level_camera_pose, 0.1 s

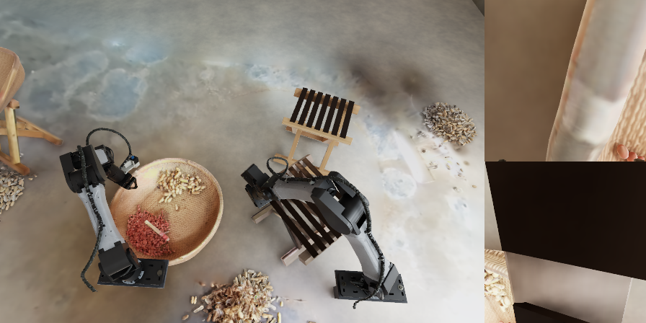R 52 974 416, -22 93 29, 52 36 -77, 42. L -526 1113 531, 16 99 4, 87 -12 -48, 75. Camera 1202, 1 86 51, 100 -1 0
R513743354478593529552536423042 L369778383516599504587488452075

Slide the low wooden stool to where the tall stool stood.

R505736357473590534554543428000
